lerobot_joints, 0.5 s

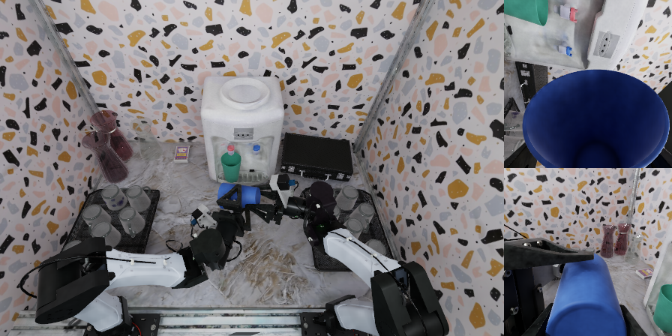R joints 20 74 34 39 -57 1, 278 -62 266, 26 97 -1, 97 -26 -1, 59. L joints -66 91 40 55 -48 -101, 282 -29 252, 95 -31 6, 2 25 97, 97. Camera -127 -31 872, 65 -3 -76, -1 -100 4
{"right_j1.pos": 19.9, "right_j2.pos": 74.1, "right_j3.pos": 34.5, "right_j4.pos": 39.5, "right_j5.pos": -56.6, "right_j6.pos": 1.2, "right_grip.pos": 60, "left_j1.pos": -66.3, "left_j2.pos": 91.1, "left_j3.pos": 40.2, "left_j4.pos": 55.2, "left_j5.pos": -47.8, "left_j6.pos": -100.8, "left_grip.pos": 99}

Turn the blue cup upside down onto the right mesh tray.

{"right_j1.pos": 6.1, "right_j2.pos": 58.5, "right_j3.pos": 33.9, "right_j4.pos": 9.4, "right_j5.pos": -58.2, "right_j6.pos": -0.6, "right_grip.pos": 44, "left_j1.pos": -72.5, "left_j2.pos": 81.0, "left_j3.pos": 30.0, "left_j4.pos": 53.3, "left_j5.pos": -50.5, "left_j6.pos": -85.2, "left_grip.pos": 100}
